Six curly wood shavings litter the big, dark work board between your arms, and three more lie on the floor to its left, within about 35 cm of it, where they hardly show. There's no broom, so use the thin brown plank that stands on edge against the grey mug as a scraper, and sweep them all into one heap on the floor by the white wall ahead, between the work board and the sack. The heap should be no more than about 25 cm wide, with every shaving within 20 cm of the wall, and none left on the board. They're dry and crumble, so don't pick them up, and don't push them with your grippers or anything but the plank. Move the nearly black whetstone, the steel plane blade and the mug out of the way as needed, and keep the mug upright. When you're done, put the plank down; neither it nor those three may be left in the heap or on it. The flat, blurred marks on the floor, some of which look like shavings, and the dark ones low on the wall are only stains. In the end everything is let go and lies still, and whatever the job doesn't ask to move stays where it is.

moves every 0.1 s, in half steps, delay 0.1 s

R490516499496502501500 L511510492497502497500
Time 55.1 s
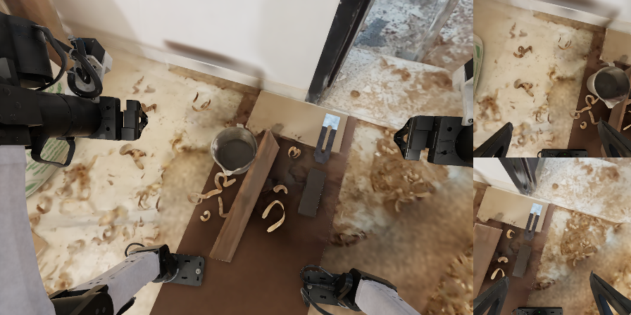C568 R577593295506587548599499489092 L441593309506587550599500489092

R482532496492504503500 L521520485494504497500
R456574490480510506494 L552546462487512493493
R438600486475516506494 L575560442484516490493
R424622477467524507492 L592570431482520487489
R427626474466530506495 L598576428482520484492
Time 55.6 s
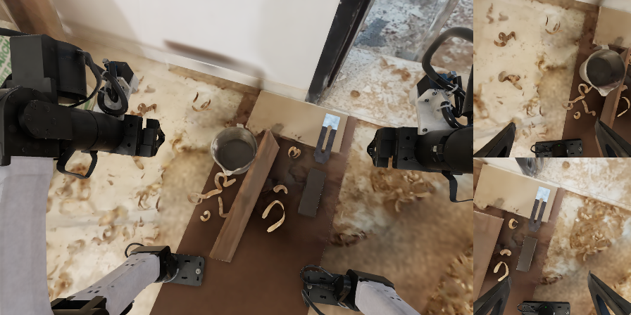C568 R566610294503594533600500490084 L451605300513592537598495479082

R427628474466536506492 L601582428480518483490
R427630477466536506494 L604584425477516480493
R428634478463536506493 L605582424476516479490
R428634478462536507495 L606582423473516479493
R445602481472530506500 L602580424473514479491
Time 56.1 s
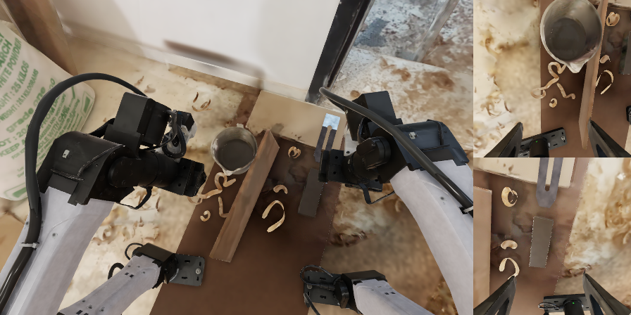C568 R551635290503599510598500478074 L470622286524595521592484466068

R456572484479526504500 L598578425473512482494
R473534490490518504500 L575556439479508484495
R483516494496512504500 L553538454482504487500
R492508494497508503500 L530516476487500490500
R493506496497506503500 L517506486493498493500
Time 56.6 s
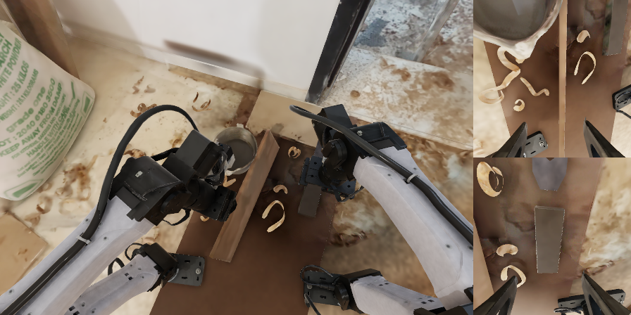C568 R546646288503600499595497468073 L485635275533594505587472460059

R493506496 L513502493497500494500
R493506496 L510502493
R494506497 L509500494
R496504499 L509498494
L507498496
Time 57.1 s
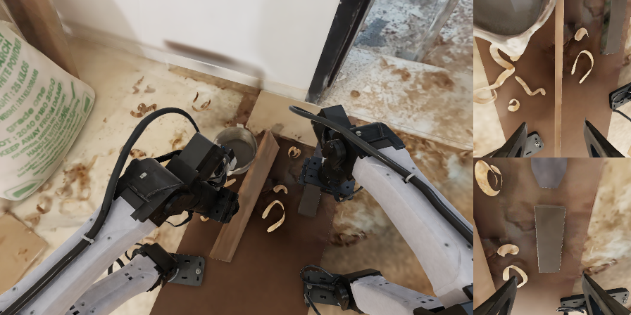C568 R545646288502600498594498466073 L486636274534594504587470461059

L503498497
hold
hold
hold
hold
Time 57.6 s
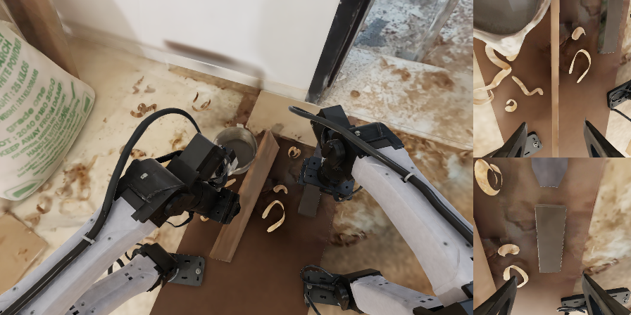C568 R545647288501600497594498466072 L487636274535594503587468461059

hold
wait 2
R501516499 L501518504
R501534499 L503534506
R503560497499502499500 L508552503
R503578497 L517560500
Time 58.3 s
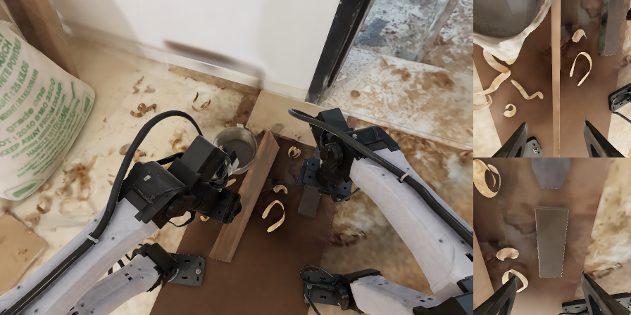C568 R545650289501600499594499466072 L488639274537593504586468460059

R504576493497502500493 L521562496496500504500
R504566490496502499493 L520564494494498506500
R504544493 L513550496494496506500
R504530496 L507536499496494507500
R504514499 L501522501497494506500
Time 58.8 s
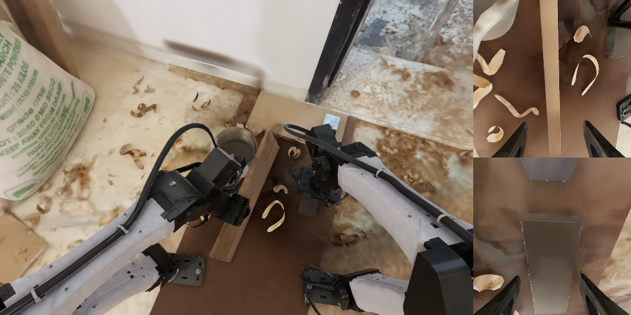C568 R545665288501600498594498465066 L493650274538592503585466459059

R503506500 L497514503497496506500
L494510503499496507500
L494510503499496507500
L494508503499496507500
L494508503500498506500
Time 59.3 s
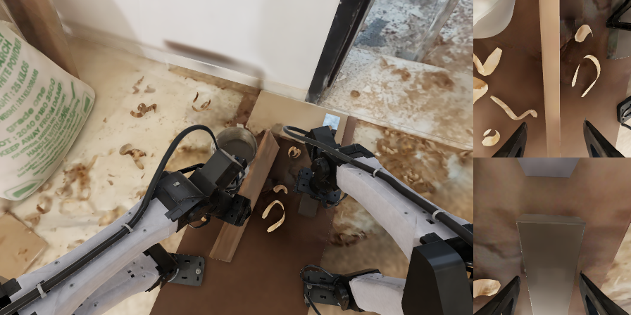C568 R545666288501600498594498465066 L493651274538593502585466460059

L497506503
L497504503
hold
hold
hold
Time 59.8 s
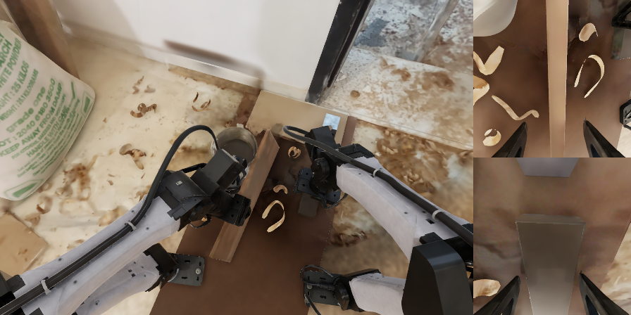C568 R545666288501600498594498465066 L493652274536593503586468461059

hold
R500500500500500500464 L500500500500500500460
R500500500500500500464 L500500500500500500460
R500498500501500501484 L500500500500500500462
R500498500500500500485 L500500500500500500480
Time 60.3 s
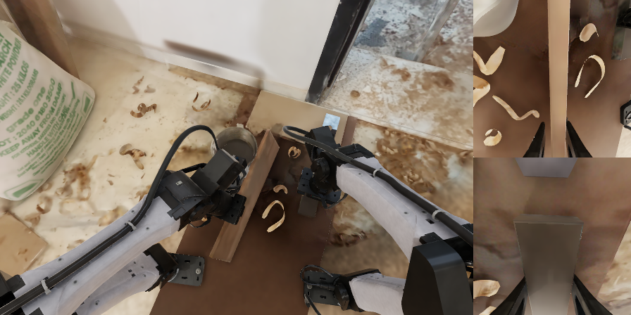C568 R545666288502600498594498465046 L493651274537593503586467461011

R500498500500500500485 L497500500499498501490
R500498500500500500485 L497500500499498501490
L499500501499498501490
R500488500 L500488500
R500476500 L503476500
R500444503 L510444499
R501410504 L520416497503500497490
R521402516514500503490 L528410483506498494490
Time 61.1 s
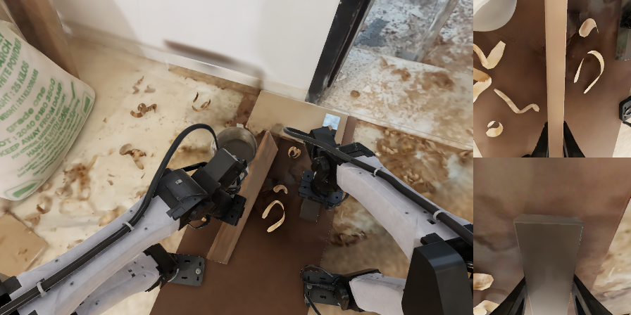C568 R546664284503600491594494465047 L492649272532595500587470461011

R540406523521500504490 L534412472510496490490
R585438498517498503490 L530432442511494492490
R615466482513494501490 L524446422511492492490
R623488471508490500490 L519458411510486493490
R618506459504484499490 L512468410507480496490
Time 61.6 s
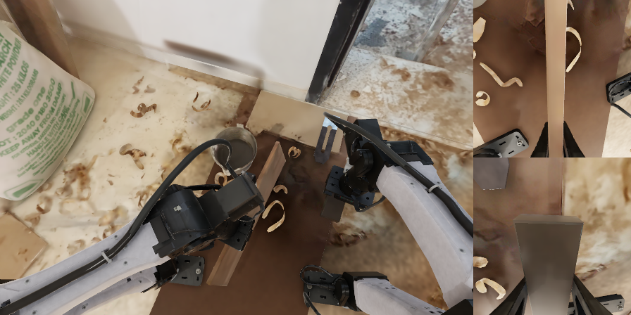C568 R563653282500600496591499458047 L495639256529596502586474456011

R584526468504482499490 L505478408506476497490
R558538482507482499490 L500484409506474500490
R528550494506482497490 L499486411507472499490
R514556497503486497490 L500484412506470497490
R506546497499490499490 L506484415504470496490
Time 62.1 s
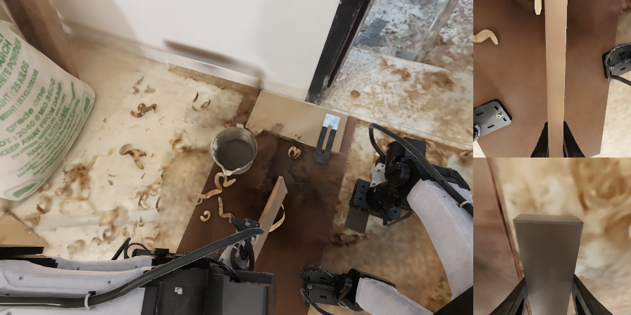C568 R574662277500600498593499462047 L494639235524597505588481457011

R503532494 L510478417504470493490
R506512500 L516474436503472489490
R507504504 L517474455500476489490
R507504504 L516474482500480489490
R507504504 L516474493500486489490
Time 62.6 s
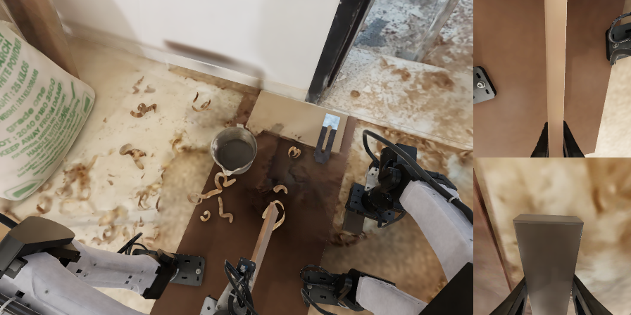C568 R574667276500600497593499464047 L493640220520597510592485465011

R507504504 L516474499501492490490
R507504504 L516476499501496490490
R507502501 L516476499500498492490
R506502500 L516476499500500492490
R506502500 L511482500500500492490
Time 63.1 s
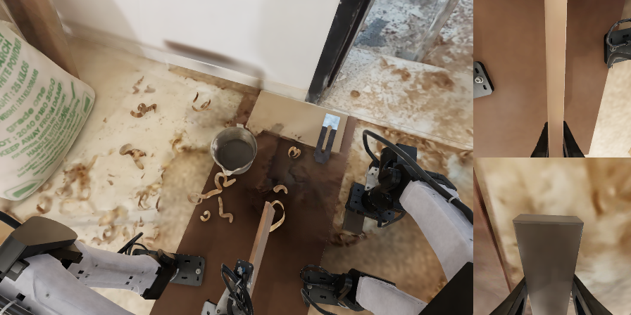C568 R574667277500600497593499464047 L495638219522597511594482470011

R506502500 L507490501
R506502500 L501494501
R506502500 L501496499
R506502500 L501496499
R506502500 L501496499
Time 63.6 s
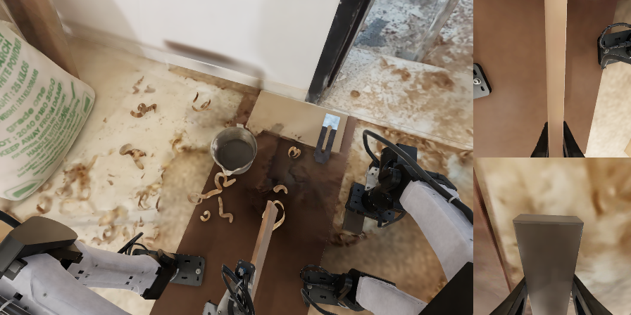C568 R574667277500600497593499464047 L495637220523596512593481469011

R506502500 L500496500
R506502500
R506502500
R506502500
R506502500
R506502500501498499519
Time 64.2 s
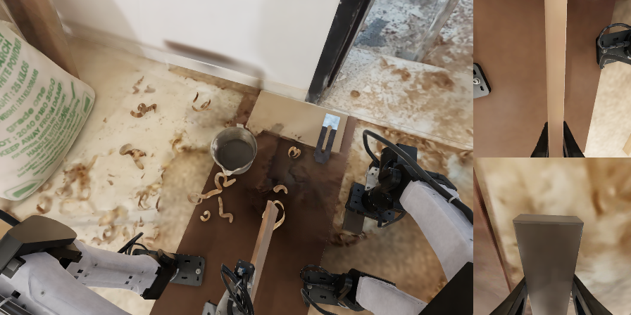C568 R574667277500600497593499464047 L495637220524596512593480469011

R506502500501498499519
R504500499499498499513
R500498494
R499498496
R499498496
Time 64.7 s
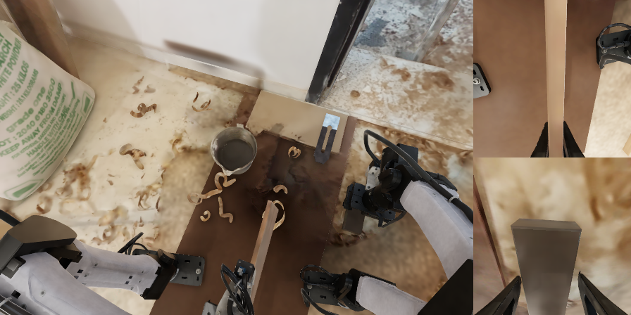C568 R575668277500600498594499466064 L495637220524596512593480469011

R499474499
R499450499
R499412516507502499500
R500382534516502496500
R472382551517498497500
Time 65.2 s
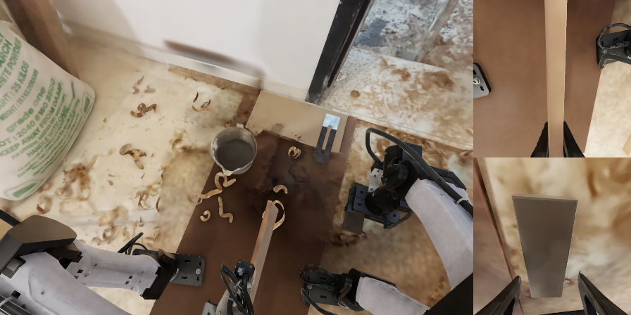C568 R574661274499600492594499466064 L495637220524596512593480469011

R442396561516498501500
R405412572514496506493
R384422576513498510493
R368432580510500513492
R361438576507502513495
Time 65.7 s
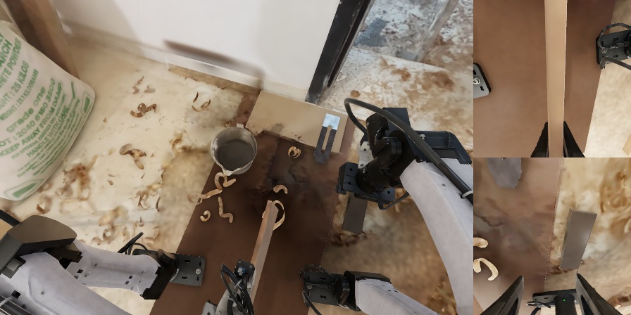C568 R560642285499600498597500475057 L495637220524596512593480469011

R358446576506504514494
R354454574507504516500
R353466573504504516500
R351474572504504516500
R354482569501504516495
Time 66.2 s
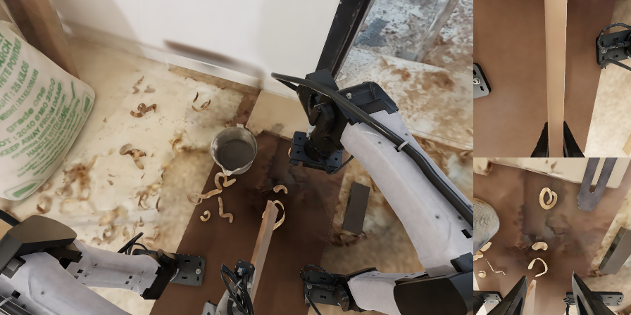C568 R529634303493600501598507481050 L495637220524596512593480469011

R358488564500502514495
R389490548501502513500
R416490532501502510500
R450486515500504508500
R467486507501504507500
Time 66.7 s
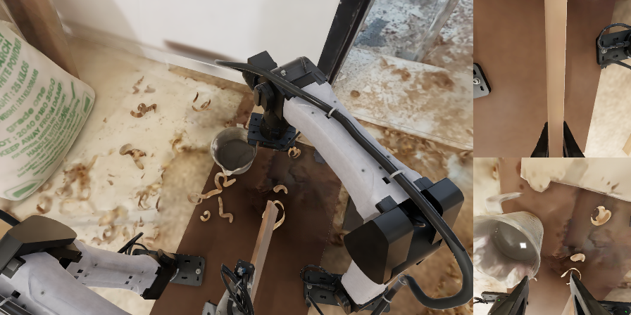C568 R510634312489599501598511483046 L495637220524596512593480469011

R479490501500504506500
R480490500500502506500
R480490500500502506500
R480490500500500506500
R483494500
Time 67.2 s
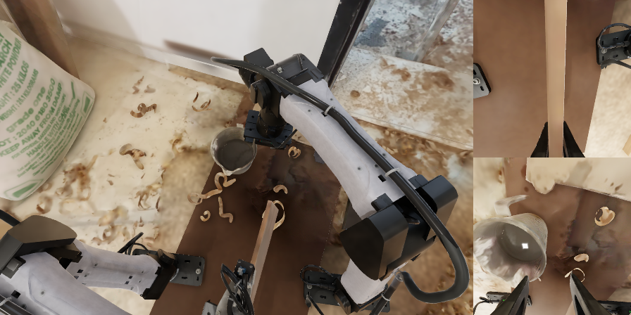C568 R509633313488599502598512481046 L495637220524596512593480469011

R489496500
R496500499
hold
hold
hold
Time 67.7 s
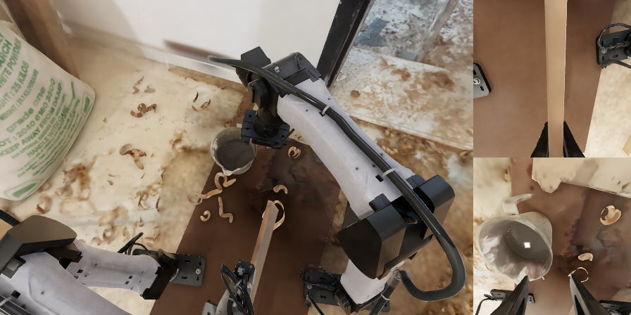C568 R507632313486599501597514481046 L495637220524596512593480469011

R499508499
R499516499
R497538497
R494560497
R496568493499500499494
R496566490499500499494
R499558490497502497490
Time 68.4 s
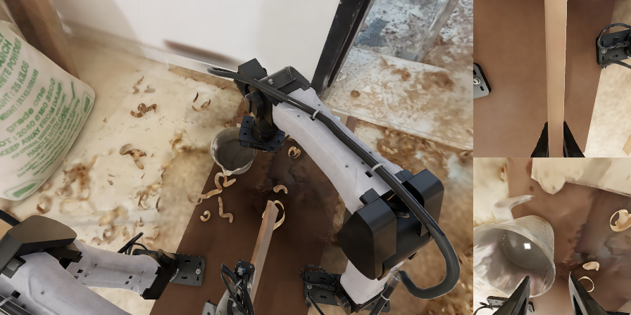C568 R505641313486599502597514482041 L495637220524596512593480469011

R499550493497502497493
R500540494499502499494
R503536494
R504528493
R504520496
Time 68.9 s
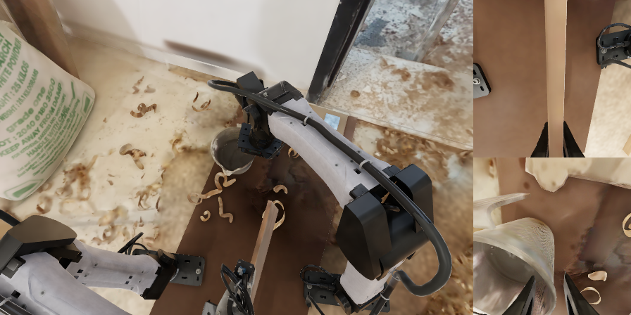C568 R504647313486599502597515481031 L495637220524596512593480469011

R504516496
R504516496
R504516496
R504516496
R504512496
R503506497
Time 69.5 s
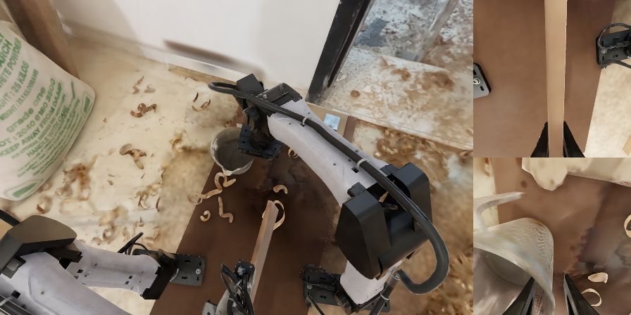C568 R505649312486599502597514481031 L495637220524596512593480469011

hold
hold
hold
hold
R500500500500498500470
R500500500500500500470
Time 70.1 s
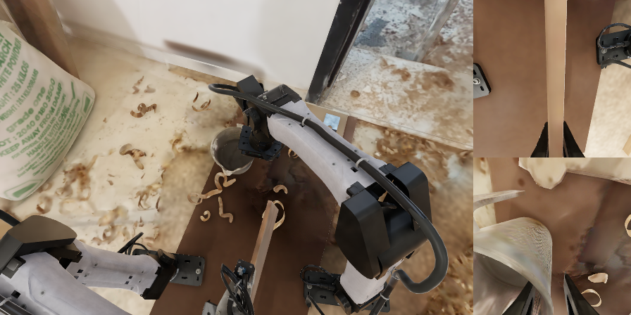C568 R505650312486599501597514481020 L495637220524596512593480469011

R500500500500500500491
R499498499499498501494
R499498499499498501494
R497498500499498501494
R499490501
R499480501
R497458503
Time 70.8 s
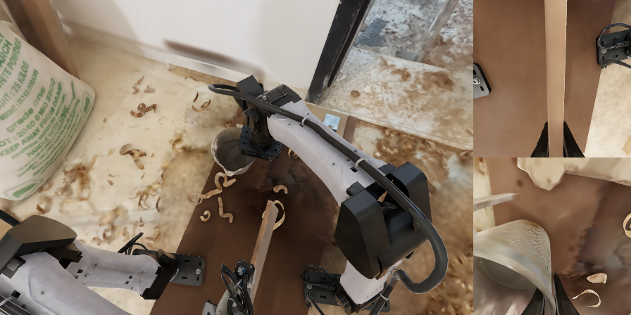C568 R505650312487599501597513481008 L495637220524596512593480469011

R497436503
R497416511507500504493
R497404523514500509494
R517408526517500511493
R541420519516500510494
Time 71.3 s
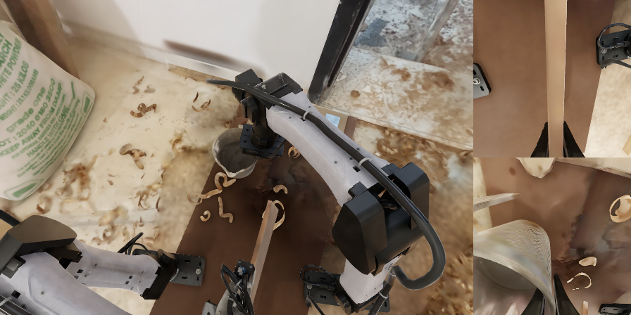C568 R507643310491599495598508481008 L495637220524596512593480469011

R576430512516498510494
R600432507517500511494
R615434499520498511493
R613440495518496510494
R609448493517492511493
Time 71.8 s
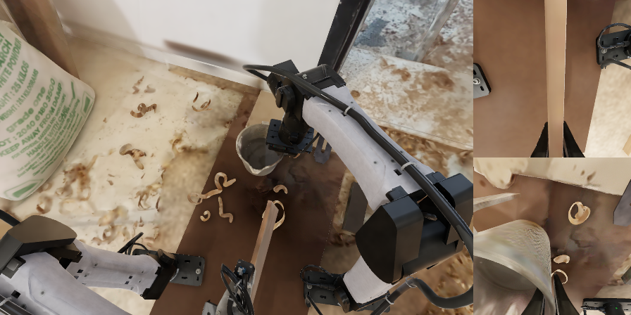C568 R525641309491599494597507478008 L495637220524596512593480469011

R608454495517492511494
R609456493516490510494
R608456492517490509494
R606456491517490509494
R605458486517490509494
